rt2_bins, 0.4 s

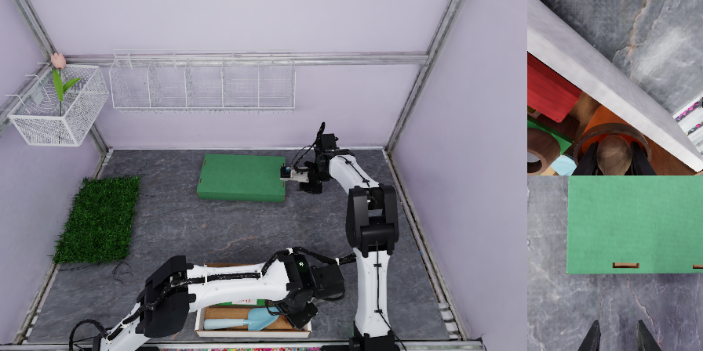R 517 -184 54, 31 44 -84, 95 -5 32, 29. L 100 -131 50, 1 -3 -100, -77 -64 1, 26. Camera -128 -54 864, 65 -1 -76, -1 -100 0

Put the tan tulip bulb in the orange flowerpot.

0 128 128 128 128 128 128 175 128 128 128 128 128 128 207
